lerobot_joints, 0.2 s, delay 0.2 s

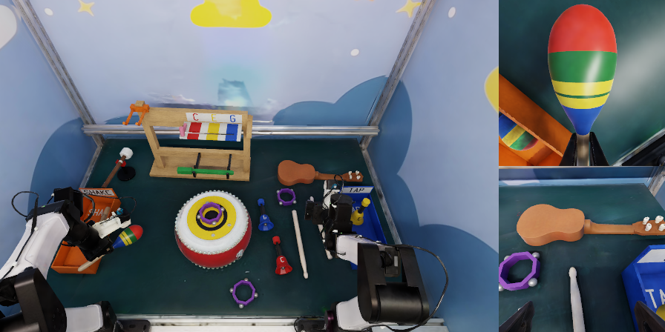R joints -2 84 26 26 0 -1, 378 -320 82, 84 -3 -53, -3 -100 1, 95. L joints 20 75 50 -62 10 64, 210 348 94, 11 -14 -98, -70 -71 2, 12. Camera -130 -60 893, 64 -1 -77, 0 -100 1
{"right_j1.pos": -2.3, "right_j2.pos": 84.3, "right_j3.pos": 25.8, "right_j4.pos": 25.6, "right_j5.pos": -0.3, "right_j6.pos": -1.1, "right_grip.pos": 100, "left_j1.pos": 20.4, "left_j2.pos": 75.2, "left_j3.pos": 50.4, "left_j4.pos": -62.4, "left_j5.pos": 10.1, "left_j6.pos": 63.8, "left_grip.pos": 13}

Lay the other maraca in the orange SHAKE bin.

{"right_j1.pos": -2.3, "right_j2.pos": 84.3, "right_j3.pos": 25.8, "right_j4.pos": 25.6, "right_j5.pos": -0.3, "right_j6.pos": -1.1, "right_grip.pos": 100, "left_j1.pos": 30.8, "left_j2.pos": 79.1, "left_j3.pos": 55.6, "left_j4.pos": -55.1, "left_j5.pos": 11.6, "left_j6.pos": 53.3, "left_grip.pos": 0}
